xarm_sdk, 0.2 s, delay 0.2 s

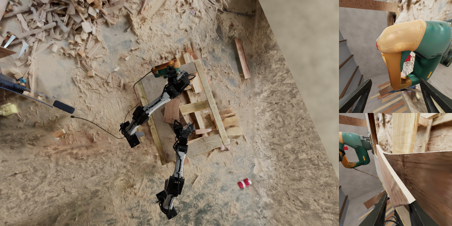R 369 207 770, 16 83 -53, -11 -52 -85, 40. L 492 543 944, 14 94 -33, -7 -32 -95, 94. Camera 280 156 2164, 6 10 -99, 88 -48 0
right.set_servo_cartesian([368.6, 207.1, 770.0, -122.0, 0.6, -11.0])
right.set_gripper_position(362)
left.set_servo_cartesian([492.1, 543.2, 944.3, -109.0, 1.3, -8.8])
left.set_gripper_position(850)

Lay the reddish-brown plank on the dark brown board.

right.set_servo_cartesian([356.2, 142.8, 782.6, -128.3, 1.1, -11.3])
right.set_gripper_position(366)
left.set_servo_cartesian([492.1, 543.2, 944.4, -109.0, 1.3, -8.8])
